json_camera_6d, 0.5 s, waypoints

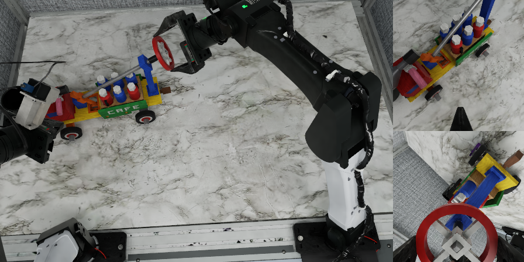R -69 -184 695, -79 19 58, 43 86 29, 84. L -292 -10 633, 32 -27 91, 89 42 -19, 0. Camera 790, -1 -38 -93
{"right": {"position": [-0.069, -0.184, 0.695], "rotation": [0.442, -0.479, 0.758, 0.426, 0.856, 0.293], "gripper": 0.084}, "left": {"position": [-0.292, -0.010, 0.633], "rotation": [0.335, -0.866, -0.372, 0.886, 0.423, -0.188], "gripper": 0.000}}

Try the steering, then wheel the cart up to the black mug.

{"right": {"position": [-0.063, -0.180, 0.695], "rotation": [0.571, -0.205, 0.795, 0.355, 0.935, -0.014], "gripper": 0.082}, "left": {"position": [-0.292, -0.010, 0.633], "rotation": [0.336, -0.867, -0.369, 0.886, 0.423, -0.187], "gripper": 0.000}}
